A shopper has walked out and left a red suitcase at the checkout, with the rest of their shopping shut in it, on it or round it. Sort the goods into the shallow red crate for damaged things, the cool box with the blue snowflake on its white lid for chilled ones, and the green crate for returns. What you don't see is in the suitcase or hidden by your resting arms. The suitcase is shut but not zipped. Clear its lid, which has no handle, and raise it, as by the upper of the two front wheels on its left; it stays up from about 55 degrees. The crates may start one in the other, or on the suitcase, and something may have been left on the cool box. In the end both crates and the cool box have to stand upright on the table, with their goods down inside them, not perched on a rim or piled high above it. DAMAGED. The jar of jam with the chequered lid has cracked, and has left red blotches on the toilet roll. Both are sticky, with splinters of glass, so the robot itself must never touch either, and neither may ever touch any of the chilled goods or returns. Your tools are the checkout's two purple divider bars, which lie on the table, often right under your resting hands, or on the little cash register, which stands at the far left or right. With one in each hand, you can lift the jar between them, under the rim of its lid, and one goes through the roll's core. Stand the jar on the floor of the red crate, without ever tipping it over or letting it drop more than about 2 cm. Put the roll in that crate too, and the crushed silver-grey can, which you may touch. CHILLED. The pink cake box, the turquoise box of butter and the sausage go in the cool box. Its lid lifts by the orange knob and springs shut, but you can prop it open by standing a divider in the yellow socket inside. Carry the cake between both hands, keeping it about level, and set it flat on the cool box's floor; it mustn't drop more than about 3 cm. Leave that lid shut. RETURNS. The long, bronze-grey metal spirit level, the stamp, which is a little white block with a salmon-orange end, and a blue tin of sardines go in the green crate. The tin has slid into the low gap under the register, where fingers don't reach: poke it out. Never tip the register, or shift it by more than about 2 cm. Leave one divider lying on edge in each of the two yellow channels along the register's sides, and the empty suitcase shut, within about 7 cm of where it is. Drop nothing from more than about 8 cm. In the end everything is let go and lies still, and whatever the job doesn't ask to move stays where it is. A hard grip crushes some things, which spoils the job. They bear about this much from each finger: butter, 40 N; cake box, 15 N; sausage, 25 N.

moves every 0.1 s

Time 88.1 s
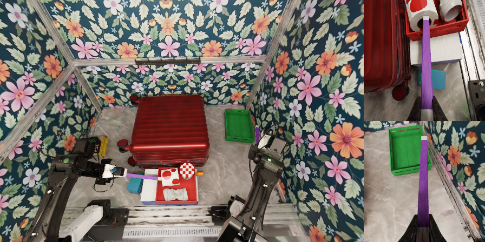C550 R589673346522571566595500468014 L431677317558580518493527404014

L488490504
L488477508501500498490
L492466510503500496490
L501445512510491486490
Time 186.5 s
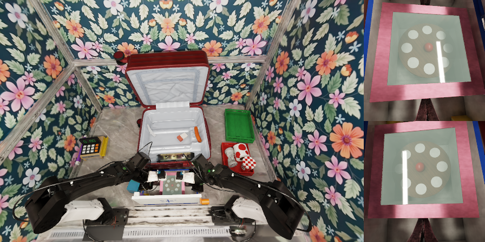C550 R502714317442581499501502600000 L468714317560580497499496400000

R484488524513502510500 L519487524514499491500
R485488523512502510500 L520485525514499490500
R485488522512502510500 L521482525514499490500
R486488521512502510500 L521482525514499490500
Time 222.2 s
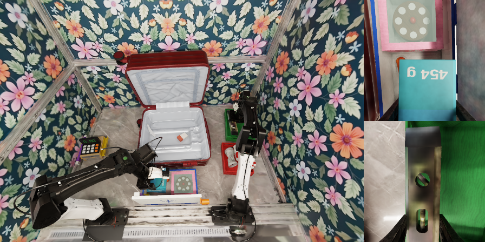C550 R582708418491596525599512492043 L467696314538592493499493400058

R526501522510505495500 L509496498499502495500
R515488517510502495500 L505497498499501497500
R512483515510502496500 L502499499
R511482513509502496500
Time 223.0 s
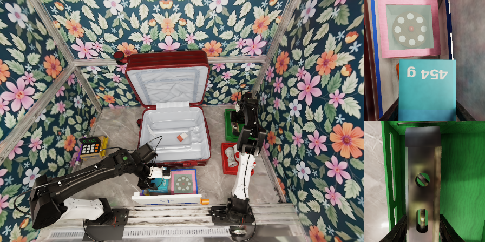C550 R587711421494596529599510489043 L469695313541591492497492400058

R506483507506501498500
R503483505505500498500
R503484504504500499500
R502487502503500499500
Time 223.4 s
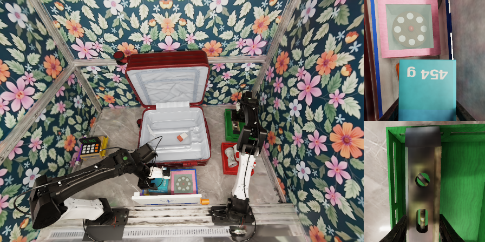C550 R587708423495594532599509489043 L469695313541591491497492400058

R501492501
R501497500
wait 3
R501503500 L500502500
R501505500 L500504501500499499500
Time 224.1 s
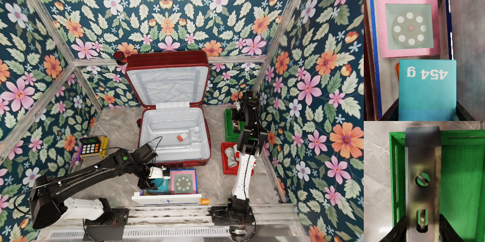C550 R587707423495594533599509489043 L468696313541591491497492400058

R501511501 L500510502500499498500
R501518501 L502514503500498496500
R500524500500501500500 L504518504501498495500
R499526499 L506519504501499495500
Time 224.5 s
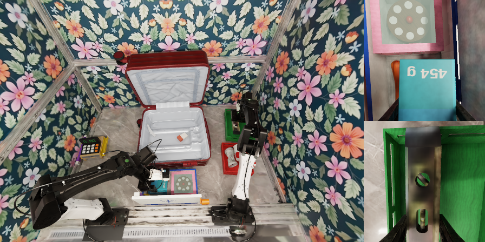C550 R588711423495594533599509489043 L468702313542590491498490400058

R500523500 L507521504501500495500
R500518503 L504530505
R500516503 L501534506
R500516502 L497537506502498504500
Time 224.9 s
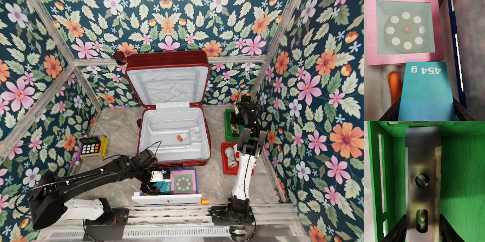C550 R588717423496594534599509489043 L471706312550586489496489401058

R500516501 L492534507503498507500
R500515500 L490531507503498508500
R499515499 L489532507503498509500
R499515499 L489532506503498509500
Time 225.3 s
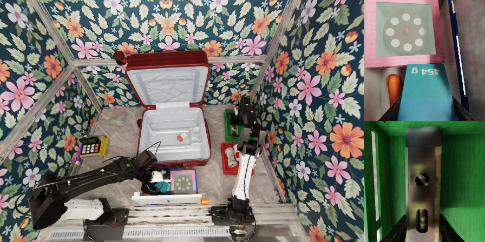C550 R588720423496594535599508489043 L472706312553584489496489401058

R499514498 L489531506504498509500
R499512498 L489531507504498510500
R499511498 L489531508504498510500
R499510497 L489531508503498511500
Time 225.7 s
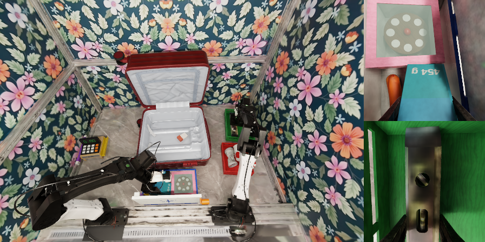C550 R588721424496593535599508489043 L472706312553584489496489401058

R499510497 L489531508503498511500
R499510497 L489531508504498511500
R499509497 L489531508504498511500
R499508497 L489531508504498511500
R499506498 L489531508504498511500
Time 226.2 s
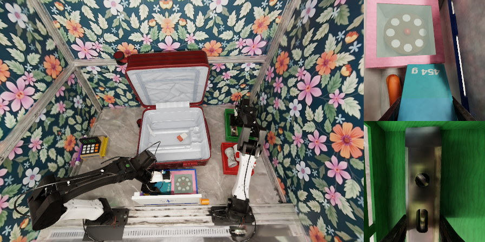C550 R588722423496594535599508489043 L472706312553584489496489401058

R499504499 L489531508503498511500
R499504499 L489531508503498511500
R499504498 L489531508504498511500
R499503498 L489531508504498511500
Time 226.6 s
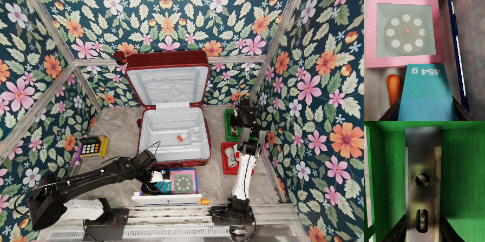C550 R588722423496593535599508488043 L472706312553584489496489401058

R499503498 L489531508503498511500
R499503498 L489531508504498511500
R499503498 L489531508504498511500
R499503498 L489531508504498511500
R499502498 L489531508504498511500
R499502498 L489531508504498511500
R499502498 L489531508503498511500
R499502498 L489531508503498511500
R499502498 L489531508504498511500
R499502498 L489531508504498511500
R500502498 L489531508504498511500
R499502498 L489531508503498511500
R499502498 L489531508504498511500
R499502498 L489531508504498511500
R499502498498500501514 L489529507503498510508
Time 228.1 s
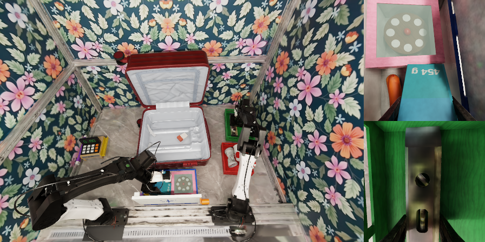C550 R588722423496593535599508488043 L472706312553584489496489401058

R500502498499500501513 L489527507503498509500
R500498499499500501509 L491521506502499508500
R501494501 L492515504502499506500
R501484501 L494508503501500504500
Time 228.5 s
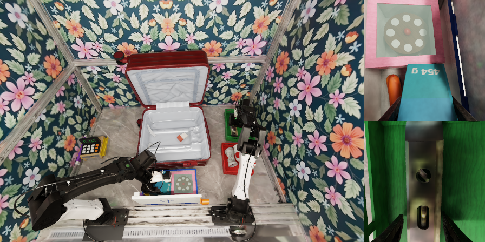C550 R587722422495594533599509488055 L472706312554584489496489401058

R501474503 L495503501500500503500
R502466505 L495502503500501502500
R502464504 L495499504
R489461500501502499500 L494501506
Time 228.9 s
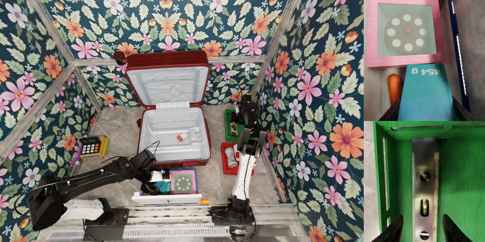C550 R588714423495594534599509488055 L472706313554584489496489401058

R477457496499504499500 L495502508
R458453489499509499500 L499504507
R439443488501511499500 L502505506
R431437482503513498500 L503505504
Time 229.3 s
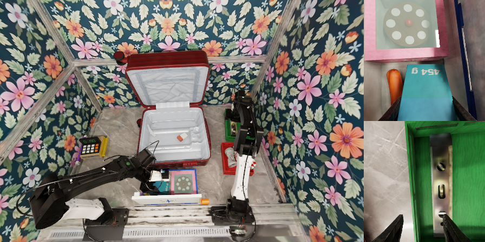C550 R575703420498595531598508482055 L470708314551585488496488401058

R433439478504516498500 L502506504
R442447470504519498500 L499506503
R448453466504521498500 L495507502
R452461464505522498500 L492507502
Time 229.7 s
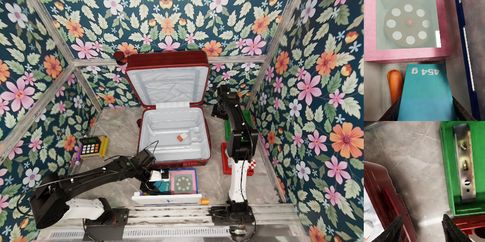C550 R552687410504594533595507470055 L470709314553584488496488401058

R452465466506522498500 L490509502
R450481475505522497500 L488510502
R449496484504523497500 L486512501501499503500
R447517494502523495505 L486512501501499504500
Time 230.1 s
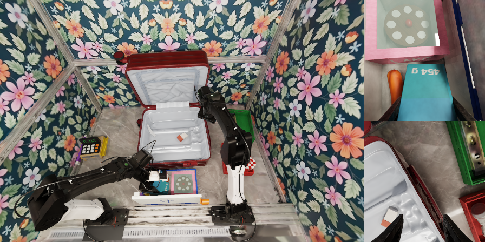C550 R533681400511593534589506455056 L469709314556582487494489401058

R446531502501523494505 L486512501500498505500
R444543504502522493500 L487512501500498506500
R445549500502522491500 L488512501500498507500
R447545493505520491500 L488512501500498507500
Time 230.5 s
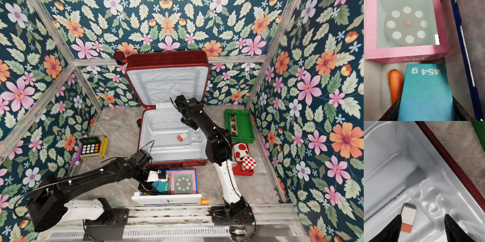C550 R512695399521593530581500441059 L468709314557581487493489401058

R449538492509519491500 L488512501500497507500
R465528491509516491500 L488512501500497507500
R477519495509513493500 L488511501500497507500
R495509499507510494500 L490511501499498507500
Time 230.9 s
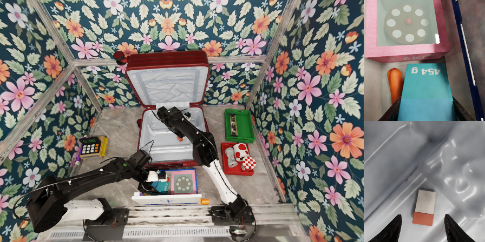C550 R496705394530590532574500433059 L468710314557581488493490401058

R504502502505507495500 L491510500499498506500
R507500505504505495500 L491509500499498506500
R506500505503503496500 L492509500499498505500
R506503505502502496500 L494508500499498505500
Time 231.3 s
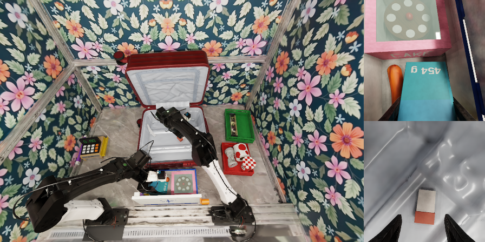C550 R496704394531589533571502429059 L466711314555583488494490401058

R506505504501501495500 L496507499499499504500
R505505503501500496500 L497505499499499503500
R503503502 L499505498
R502500501 L500504498
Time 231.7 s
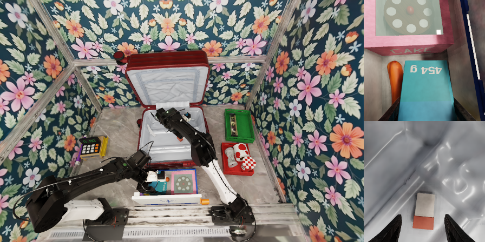C550 R497705395535588534570500429059 L465711314553584489495490401058

L501503498
L501502499
L502502499
L502502499
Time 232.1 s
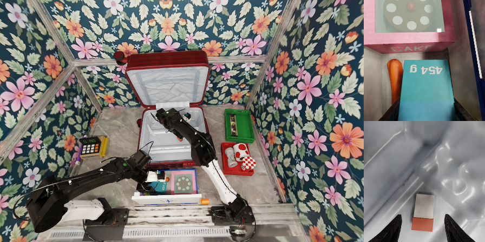C550 R498706395535587534570499429059 L465712315552585489496490401058

R499498501 L502502498
R499497501 L503501499
R500497500 L503501498
R500497500 L503500498
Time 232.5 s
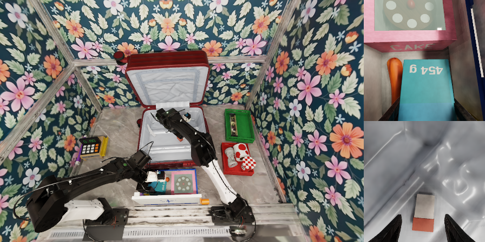C550 R498706395535587534570499429059 L464712315551585489496490401058

R500497500 L503500499
R500496500 L503500499
R500495500 L505498499
R500496500 L505496499499501497500
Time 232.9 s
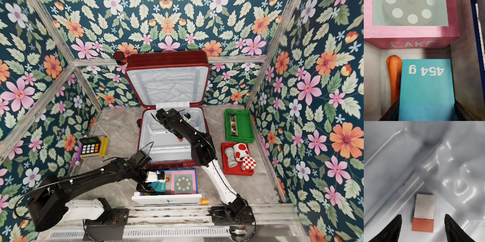C550 R498706395535587534571499429059 L464713315550586490497490401058

R500496500 L505496499499501497500
R500496500 L505496499499501497500
R499496500 L505496499499501497500
R499496500 L505495499499501497500
R499497500 L504495498499501497500
R499498500 L504495499500501497500
R499498500 L504495499
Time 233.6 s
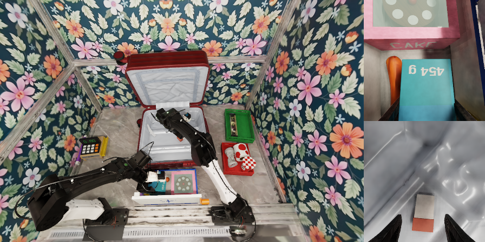C550 R498706395535587534571499429059 L464714315550586489497489401058

R499501500 L503497499
R499503499500501500500 L502498499
R500510499500503500500 L501500500
R500518499500504500500 L501501501
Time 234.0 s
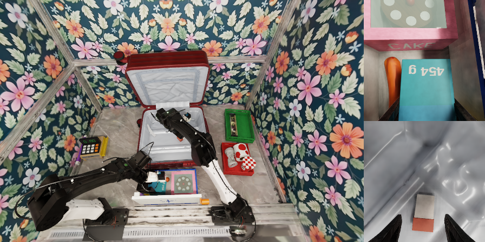C550 R498706395535587534571499429059 L464714314551585488497488401058

R500525499500505500500 L500502501
R500529499500505500500 L499503501
R499525500501504501500 L499503501501501500514
R498522501501503501500 L499502500501501500511
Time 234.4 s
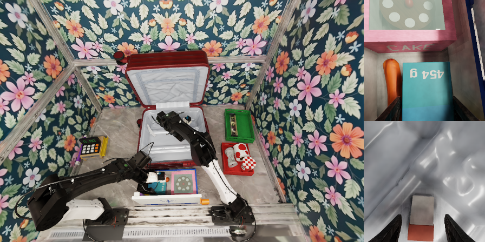C550 R498712394537587532568498427059 L465714314553584488496488401067

R498517502 L499500501501501501505
R498514502501502501500 L498498502
R499513501 L499491503
R500513499 L499483504
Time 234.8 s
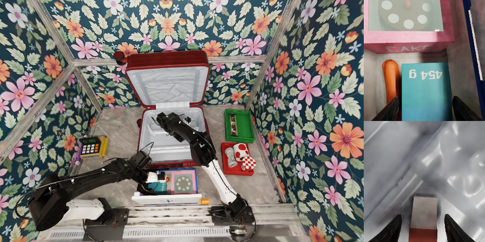C550 R498714395536587533568500427059 L465713314553584487496487401069

R500512499 L501476505
R501512499 L500473504
R501511498 L498466503
R501511498 L496459503
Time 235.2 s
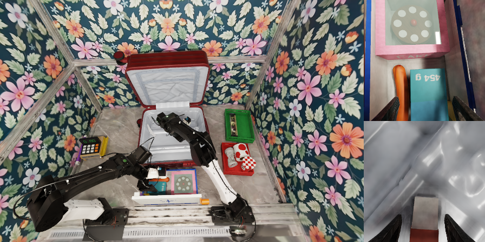C550 R497715395536587533568500427059 L467704316554583488496488401069

R501511498 L495455504
R501510499 L493455503
R501508499 L490467499500500503500
R501508499 L489477498500500504500
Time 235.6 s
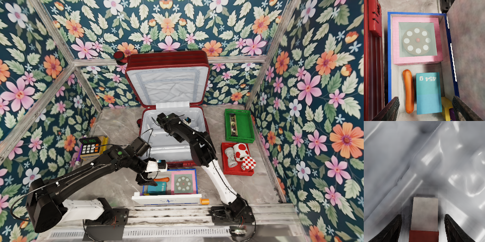C550 R498715395536587533567500426059 L469691318555583488496488401069

R501507499 L489489497500501504500
R500506499 L491494498501501503500
R501506499 L493496500502501502500
R501506499 L494497501502501502500
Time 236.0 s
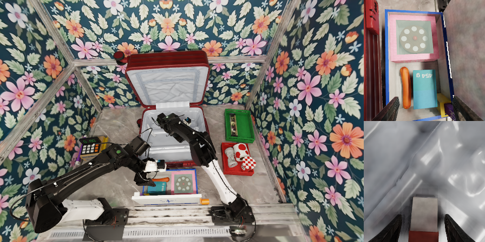C550 R498716395536587533567500426059 L467690316553584486496486401069

R500506499 L495497502503501502500
R500505499 L495496502503500501500
R500503499 L496497503503500501500
L496498503503500501500
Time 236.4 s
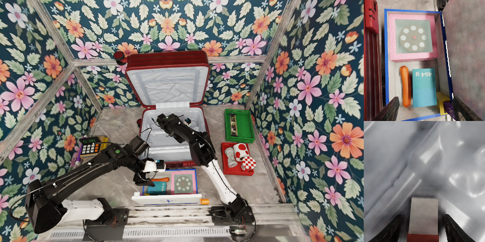C550 R498717395537587532567499426059 L467689316553584486496487401069

L498499503
L498500503
L499500502
hold
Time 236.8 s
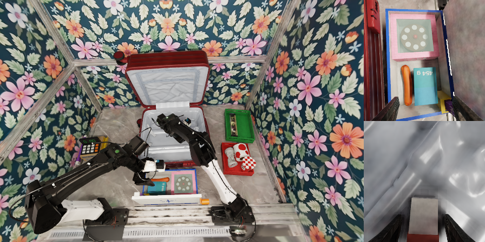C550 R498717395537587532567499426059 L466689317552584487495488401069

hold
hold
hold
hold
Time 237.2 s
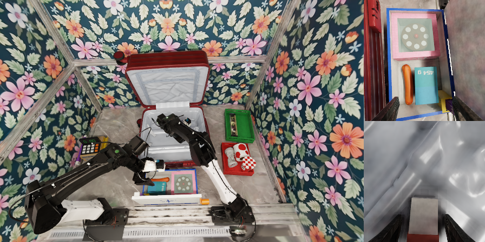C550 R498717395537587532567499426059 L466689317552585488496489401069

R500500500500500500460
R500500500500500500460
R500500499500500500460
R500500499500500501464
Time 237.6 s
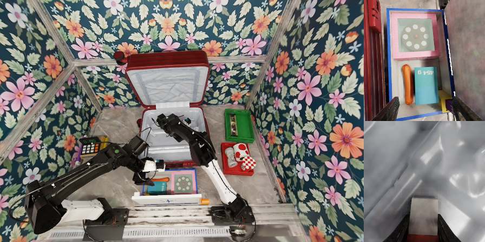C550 R498717395537587533567500426037 L466689317552585488496489401069

R500500499500500501464
R500500499500500500464
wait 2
R500497499
R500494499
R500485499
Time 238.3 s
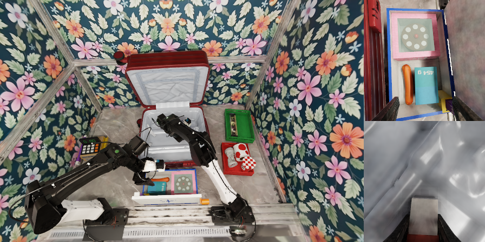C550 R498717395537587533567500426037 L466689317552585488496489401069

R500476500
R500468501
R502464502
R516456504500494499490
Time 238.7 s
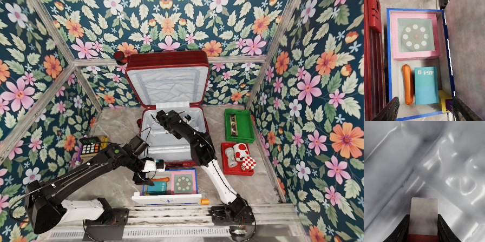C550 R497709396535587534567502426037 L466689317552585488496489401069

R529449508499489497490
R545438510500484495490
R552420513504481496490
R554413509507479496490
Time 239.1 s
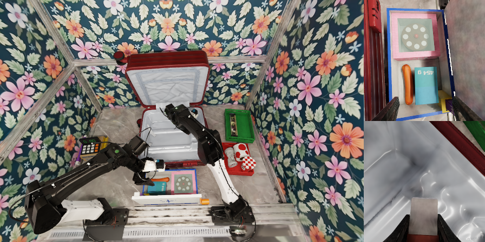C550 R512698397537587533575493434037 L466689317552585488496489401069

R551414509510477496490
R550431511510479495490
R551446515509481495490
R553465526509486497490
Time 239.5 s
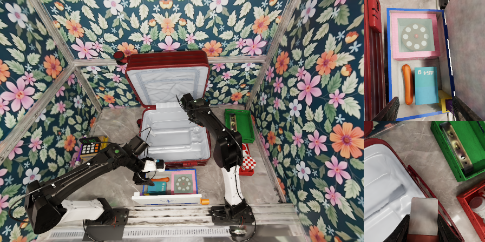C550 R531682399534584541584491447037 L466689317552585488496489401069

R553477534509490500490
R553486541510493504490
R554489544512495506490
R555490543513495506490
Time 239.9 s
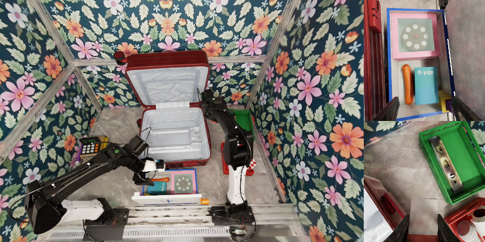C550 R552685408533585542585493448037 L466689317552585488496489401069

R557490542514495505490
R557492540515495504490
R558495539515495502490
R557502541515496500490
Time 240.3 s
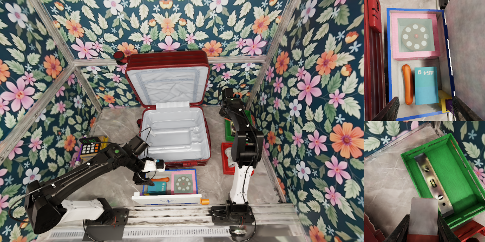C550 R574688415530583547584500446037 L466689317552585488496489401069

R556507544514497498490
R553514547513499495490
R552517548512500494490
R552513548513501493490
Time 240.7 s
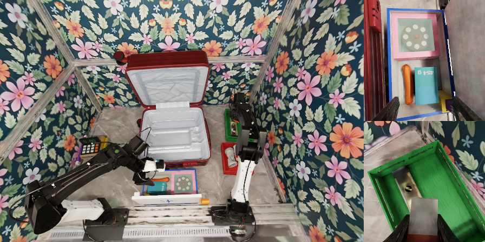C550 R592703422533583546582498443037 L466689317552585488496489401069

R553506547515502492490
R544494539515502492490
R534486533514501492490
R519475528514500493490
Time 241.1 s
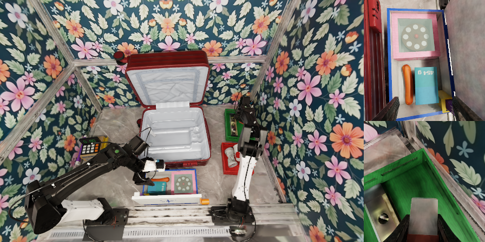C550 R605713428537581546580497441037 L466689317552585488496489401069

R511469525513499494490
R507467523512499495490
R506469521511499495490
R506470520511499495490
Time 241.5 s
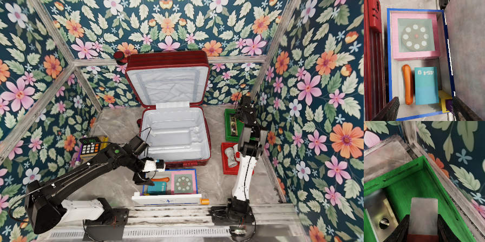C550 R605711430538579548581497441037 L466689317552585488496489401069

R505473519510499496490
R505475516509500496490
R504481512507500497490
R502491505504500498490
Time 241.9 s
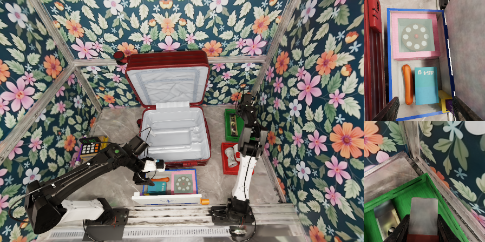C550 R607705434540574555581500441037 L466689317552585488496489401069

R501497501
hold
R499500498
R499501498
R499501498
R499501498
R499501498
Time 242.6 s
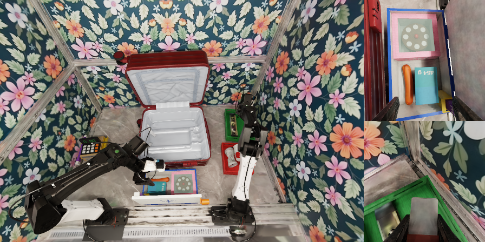C550 R607705434540573555581500441037 L466689317552585488496489401069

R499500498
R500498499
R500497499
R500496500
